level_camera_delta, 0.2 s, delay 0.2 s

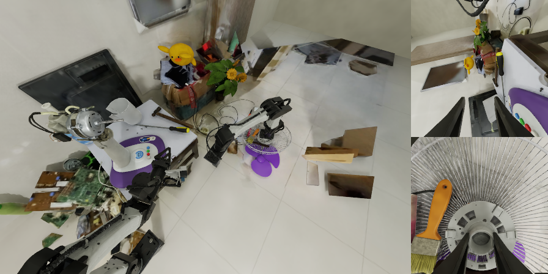R 502 945 536, 27 94 22, 92 -19 -35, 39. L -168 547 228, 23 16 96, -21 97 -11, 49. Camera 700, 0 87 49, 100 0 0

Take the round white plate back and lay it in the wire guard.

R501500500500500500516 L500500500500500500501
